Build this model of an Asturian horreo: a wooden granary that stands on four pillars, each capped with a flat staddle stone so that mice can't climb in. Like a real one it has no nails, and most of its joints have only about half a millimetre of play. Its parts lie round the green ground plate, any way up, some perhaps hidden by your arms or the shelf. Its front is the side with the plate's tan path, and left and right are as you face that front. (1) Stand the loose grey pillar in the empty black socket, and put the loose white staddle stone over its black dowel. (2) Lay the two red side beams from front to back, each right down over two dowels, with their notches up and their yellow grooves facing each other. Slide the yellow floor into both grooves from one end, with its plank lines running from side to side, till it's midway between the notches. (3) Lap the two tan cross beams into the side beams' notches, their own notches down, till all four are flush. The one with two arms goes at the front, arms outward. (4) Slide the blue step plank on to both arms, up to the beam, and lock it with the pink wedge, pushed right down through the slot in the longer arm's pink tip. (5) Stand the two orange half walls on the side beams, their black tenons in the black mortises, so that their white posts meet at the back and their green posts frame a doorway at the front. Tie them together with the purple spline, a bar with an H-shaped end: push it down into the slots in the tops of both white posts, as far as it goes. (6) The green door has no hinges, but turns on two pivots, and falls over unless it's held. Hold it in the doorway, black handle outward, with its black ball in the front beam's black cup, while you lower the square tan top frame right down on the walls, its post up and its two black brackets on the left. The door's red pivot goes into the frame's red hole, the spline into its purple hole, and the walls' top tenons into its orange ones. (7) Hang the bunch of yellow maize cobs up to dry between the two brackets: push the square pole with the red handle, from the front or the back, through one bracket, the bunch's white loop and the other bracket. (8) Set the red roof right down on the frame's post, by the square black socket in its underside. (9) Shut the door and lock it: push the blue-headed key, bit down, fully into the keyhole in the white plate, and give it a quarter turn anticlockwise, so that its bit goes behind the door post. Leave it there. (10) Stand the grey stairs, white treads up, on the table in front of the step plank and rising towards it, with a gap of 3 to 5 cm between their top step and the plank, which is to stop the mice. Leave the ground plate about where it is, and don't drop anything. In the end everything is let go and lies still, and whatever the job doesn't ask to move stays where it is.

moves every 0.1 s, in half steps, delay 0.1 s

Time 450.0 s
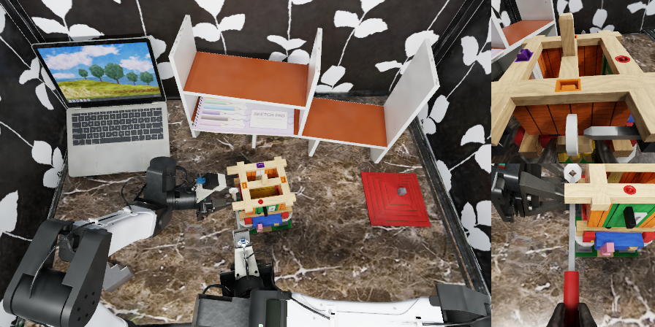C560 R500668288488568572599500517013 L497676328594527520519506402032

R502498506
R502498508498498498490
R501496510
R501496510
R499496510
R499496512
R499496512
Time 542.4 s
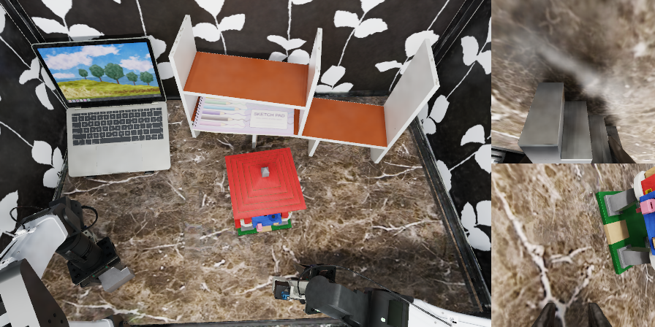C560 R533690283455574550513451586031 L418702280516596478578501563051

L500500500500500502486
L500500500500500500486
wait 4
L504484492496500498490
L509468482492500496490
L508450492498502496490
L506432508506506496490
L519438551536526498490
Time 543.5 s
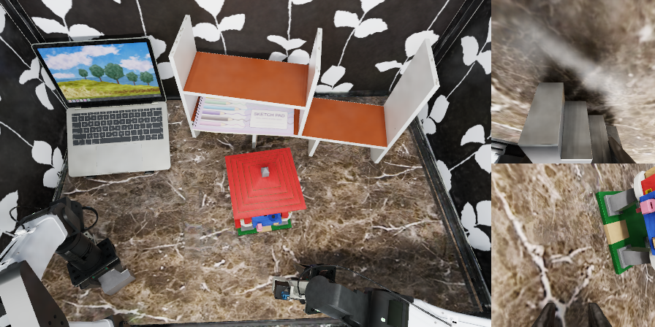C560 R533690283455574550513451586031 L419698279517596477578501562051

L538454580558546495490
L569472590575568492490
L585484595585580491490
L599484587587586491490
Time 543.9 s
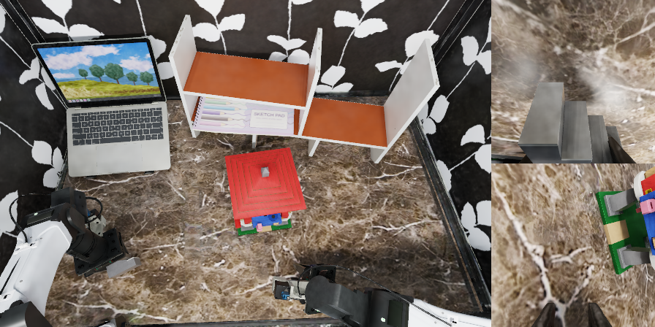C560 R533690283455574550513451586031 L427694290515599502592485537051

L603476590589588491490
L610466586591590489490
L616458582591590487490
L624448569593590485490
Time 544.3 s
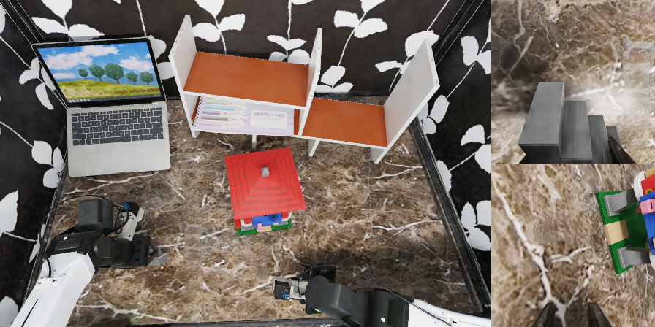C560 R533690283455574550513451586031 L444694297528592527596475487051

L633440561595592483490
L640432546595592479490
L646426536595594477490
L649422518590592473490
